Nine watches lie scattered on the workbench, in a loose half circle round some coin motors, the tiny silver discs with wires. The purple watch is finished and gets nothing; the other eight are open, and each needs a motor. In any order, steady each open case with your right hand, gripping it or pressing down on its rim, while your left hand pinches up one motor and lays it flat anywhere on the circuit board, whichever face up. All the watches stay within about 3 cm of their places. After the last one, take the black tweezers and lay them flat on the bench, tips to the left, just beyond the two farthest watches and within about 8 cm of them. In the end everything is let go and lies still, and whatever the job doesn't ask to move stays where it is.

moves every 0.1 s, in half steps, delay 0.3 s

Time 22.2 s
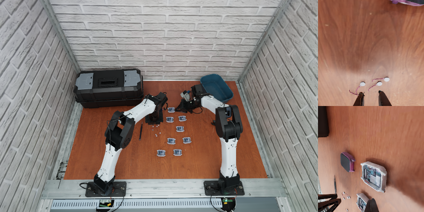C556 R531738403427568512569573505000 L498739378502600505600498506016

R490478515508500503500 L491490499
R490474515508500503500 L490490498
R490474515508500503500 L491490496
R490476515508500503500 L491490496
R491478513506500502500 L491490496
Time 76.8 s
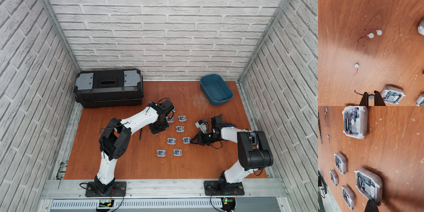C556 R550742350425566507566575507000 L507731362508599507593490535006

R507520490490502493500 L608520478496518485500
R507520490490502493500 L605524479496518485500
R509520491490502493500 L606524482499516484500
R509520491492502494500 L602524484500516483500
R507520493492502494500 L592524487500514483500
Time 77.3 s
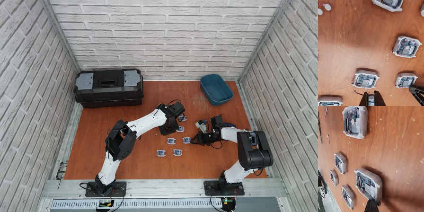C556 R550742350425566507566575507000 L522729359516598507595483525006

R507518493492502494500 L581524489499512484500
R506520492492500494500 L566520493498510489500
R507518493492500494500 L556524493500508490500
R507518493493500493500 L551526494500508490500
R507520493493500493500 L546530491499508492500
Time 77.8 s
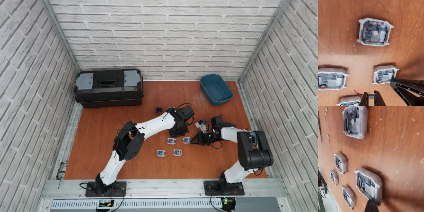C556 R550742350425565507566575507000 L537731356524597507595475517006

R507518493493500493500 L543532491499510492500
R509518494493502493500 L543532491497510493500
R507518493493502493500 L543530491499510492500
R507520493493502493500 L543530491499510492500
R507518493493502493500 L540526492499510492500
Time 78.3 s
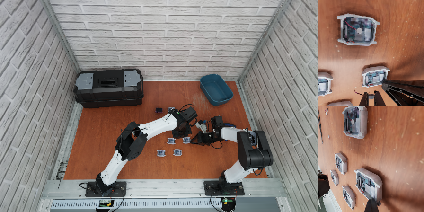C556 R550742350424565507565575507000 L541733356527596507595472515006

R509518494493502493500 L535524493497508493500
R509520494493502493500 L529524494498508496500
R507518493493502493500 L526522494498508496500
R507518493493500493500 L526520494498508496500
R507518493493502493500 L526518494499508494500
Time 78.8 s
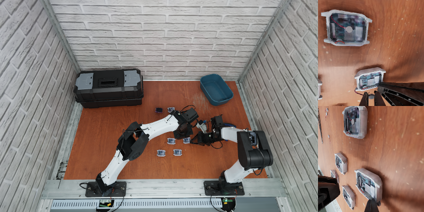C556 R550742350424565507565575507000 L543735355529596507595471514006

R507518493493502493500 L526518494499508494500
R507520493493502493500 L526518494499508494500
R509520494493502493500 L525518493498508496500
R509520494493502493500 L523520492498508496500
R507520493493502493500 L520516492497506498500
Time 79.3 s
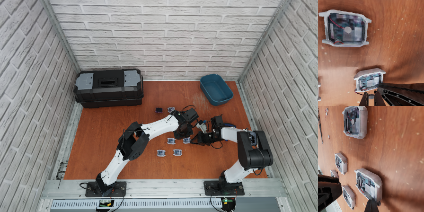C556 R550742350424565507565575507000 L544735356529595507594470514006

R507518493493500493500 L518512495500506497500
R507520493493502493500 L518510495
R509518494493502493500 L518512495
R507518493493502493500 L515512496
R507520493493502493500 L515512496
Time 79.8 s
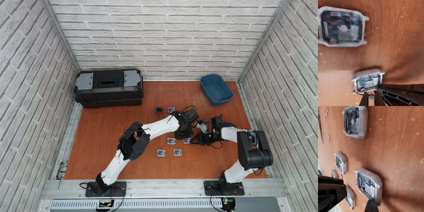C556 R550742350424565507565575507000 L545736355530595506594470513006

R507520493493502493500 L515512496
R509520494493502493500 L515512496
R509520494493502493500 L515512496
R507520493493502493500 L512510496
R507520493493502493500 L512508496
R507520493493502493500 L511506498
R509520491491502491500 L511506498
R509520491491502491500 L511506498
R507520493491502491500 L511506498
R509518494493502493500 L511504498
R509518494493502493500 L510502500
R509518494493502493500 L510502500
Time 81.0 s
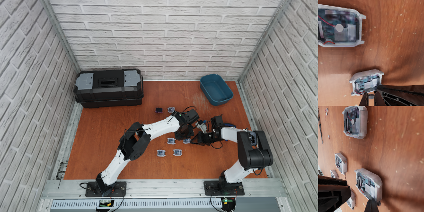C556 R550742350424565507565575507000 L545737355530595506595470511006

R509518494493502493500 L508502499
R509520494493502493500 L508504499
R507518493493502493500 L508504499
R507518493493500493500 L505516496497504500500
R507518493493502493500 L503528492496506502500
R509518494493502493500 L501536491495504504500
R509518494494502491500 L499538492495504507500
R509518494494502491500 L499536492495502507500
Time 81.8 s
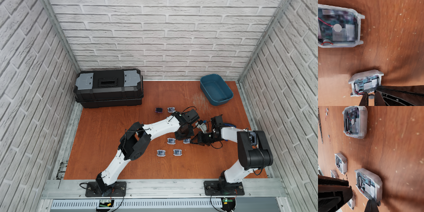C556 R550742350424565507565575507000 L545738355530595505595470511006

R507518493493502493500 L499532492497502505500
R509518494493502493500 L499528492495502504500
R509518494493502493500 L499524492
R509518494493502493500 L496528492495502504500
R507518493494502491500 L496532492495502507500
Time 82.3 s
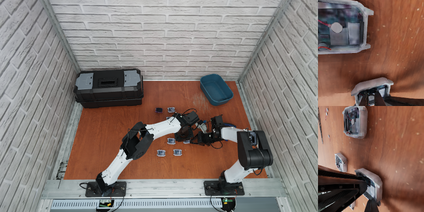C556 R550742350424565507565575507000 L545742354527596503596472510006

R507518493493500493500 L496530492495502507500
R509518494493502493500 L494530491495502507500
R509518494493502493500 L494530491494502505514
R507518493494502491500 L494530491494502505505
R507518493494502491500 L492530490495502507500
R509518494494502491500 L488532489494500508495
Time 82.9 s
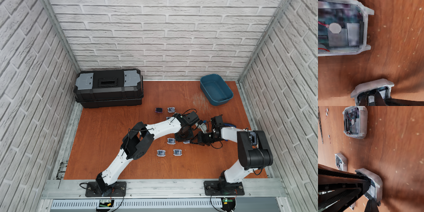C556 R550742350424565507565576507000 L546743354528596503595472510011

R509518494493502493500 L490532490494500508500
R509518494493502493500 L490530490495500507500
R509518494493502493500 L491530489495502507500
R507494505505502493500 L496504492497502500500
R504472515515502493500 L501478496501500496500
R502440518521502495500 L501438498502500494500
R502414521525502496500 L503398500505500493500
R484420513517504500500 L477388506506506499506
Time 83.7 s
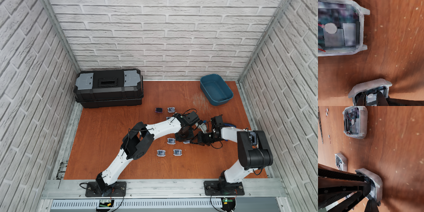C556 R551741351425566508566575507000 L546743354528596503595472510011

R467438509508508503500 L452388513507510505506
R466464503502508504500 L440418509504510508500
R462476505499512504500 L421452515502510514500
R459482506502514504500 L406476519503508517500
R452484505504514505500 L395484521503510517500
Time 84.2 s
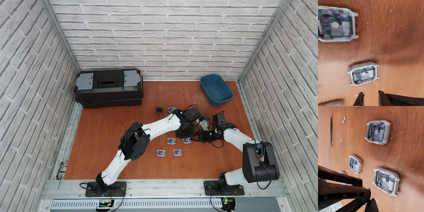C556 R548731351427566514568572512000 L544729355528596504596472505017

R460480511505512506500 L411484516502508514500
R461480517505514506500 L415486516505510513500
R457482519507514507500 L415490516505512513500
R449484513507514507500 L402498517504512515500
R460482516508512506500 L420494517505510513500
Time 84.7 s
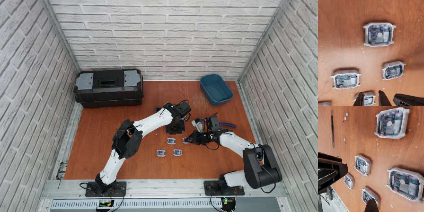C556 R542732349427567515568573506000 L530729358521598502598479502017

R460482518510514507500 L419500518505510513500
R459484520509514509500 L422504516505512513500
R458490514507512507500 L422508514505510513500
R461490517507512507500 L430504517508510510500
R470490518507510507500 L448496515507506507500
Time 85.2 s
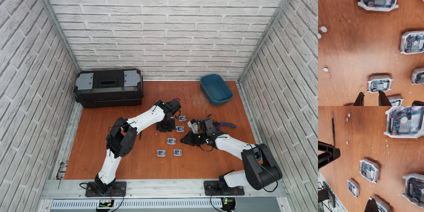C556 R534734348428567519569573502000 L514732361512599501599488495017

R476492517507510507500 L462498512508506506500
R481492516507508507500 L473500510507506505500
R481492513507506507500 L473504508507506505500
R481492513507506507500 L473504508505504503500
R481490513508504506500 L474504509505502503500
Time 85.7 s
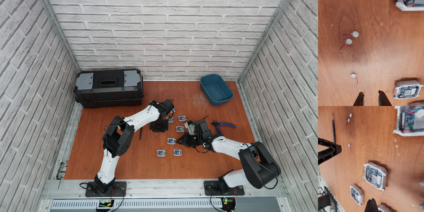C556 R529735348429567522568573499000 L506736363507600501599494491017

R482490512508504506500 L475502507505502503500
R484490513508504506500 L477502508505502503500
R485492511505504506500 L477504506504502505500
R485490511505502506500 L479500505504500505500
R488486511505502506500 L482496505
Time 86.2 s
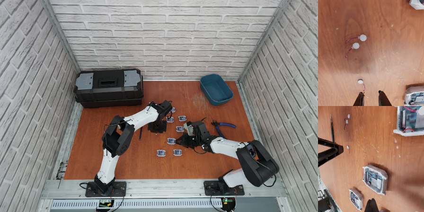C556 R528737348429566523568573498000 L503738364505600502599495488017

R488484511508502506500 L483496503
R488484511508500506500 L484496501
R489484509508500506500 L484496501
R489484509507500505500 L484496501
R489484509507500505500 L484496501
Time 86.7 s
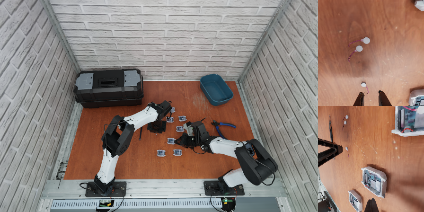C556 R528737349429566524568573496000 L503739364504600503599496487017

R489484509507500505500 L484496501
R489484509507500505500 L487494501
R489484509505500506500 L491492499
R488484506505500506500 L496492499
R490484508505500506500 L498490499
R490484508507500505500 L500490500
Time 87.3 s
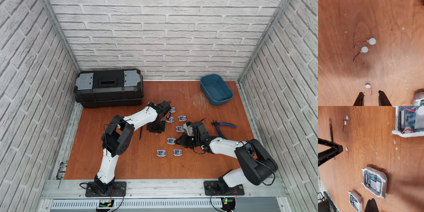C556 R528737349429566524568574496000 L501740365503600503599498488017

R490486508507500505500 L500490500
R491486506507500505500 L500490500
R493486507507500505500 L502490501
R493486507505500503500 L502490501
R493486507505500503500 L502488501
R493488507505500503500 L502488501
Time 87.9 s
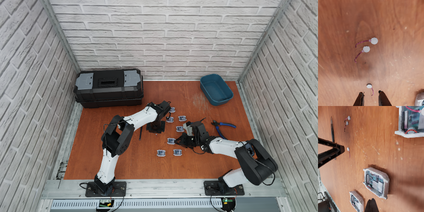C556 R527737349429566525567574497000 L501740365502600503599498488017

R493486507505500503500 L502488501
R493486507504500505500 L502488501
R493486507504500505500 L500488503
R493486507504500505500 L500488503
R493488507504500505500 L502488501
R493486507505500503500 L502488501
R492500501500500503500 L500500500500500500500
R491512499497500500500 L498514499498500503500
R492522497494500498500 L497522498495500504500
R495526497495500497500 L496530495494500505500
R498516499497502498500 L495536494491500506500
R497510500 L493540493490500508500
R499508502498502499500 L494538491490500508500
R500510500 L496536492491500506500
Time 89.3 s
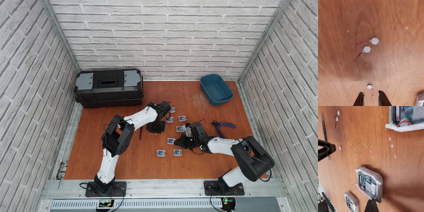C556 R527741348430569522569572493000 L500741364502600502599499487017

R501514498497500498500 L496534492493500507500
R503518495 L496534492493500507500
R505522493493500495500 L494534491491500506500
R509526491492500494500 L494540491490500508500
R509526491492500494500 L494540491490500508495
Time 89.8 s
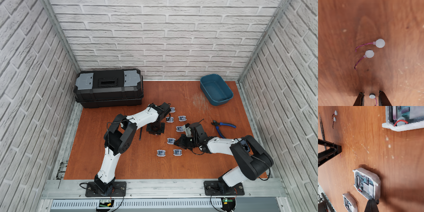C556 R527742348430568522569572493000 L500745364499600499599501487017

R509524491492500494500 L494540491490500508495
R509524491493500493500 L492540490491500509495
R509524491493500493500 L490540490491500509495
R509524491493500493500 L488538489491500509495
R509524491493500493500 L489538488491500509495
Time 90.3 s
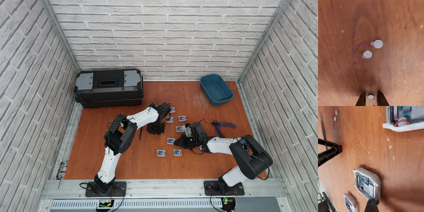C556 R526742348429567521568573493000 L500745364500600498599500487012

R509524491494500491500 L489538488491500509495
R509524491494500491500 L489540488491500509495
R509524491494500491500 L489540488491500509495
R509524491494500491500 L493510495498500503507
R509524491494500491500 L499482502505500496500
